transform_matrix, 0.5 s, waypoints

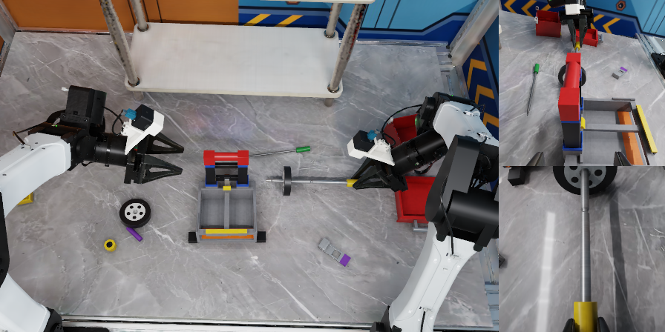R 337 -282 43, -18 71 -68, 97 0 -26, 16. L 325 89 146, 0 -96 -29, -98 -5 18, 48. Camera -43 -40 890, 43 -1 -90, 2 -100 2
right matrix: 0.180 0.967 -0.181 0.337 0.706 0.001 0.708 -0.282 0.684 -0.256 -0.683 0.043; gripper: 0.016
left matrix: 0.188 -0.982 -0.004 0.325 -0.284 -0.051 -0.958 0.089 0.940 0.181 -0.288 0.146; gripper: 0.048

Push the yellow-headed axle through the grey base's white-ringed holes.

right matrix: 0.214 0.951 -0.225 0.329 0.706 0.008 0.708 -0.284 0.675 -0.310 -0.670 0.045; gripper: 0.001
left matrix: 0.193 -0.981 -0.006 0.319 -0.239 -0.041 -0.970 0.096 0.952 0.189 -0.242 0.095
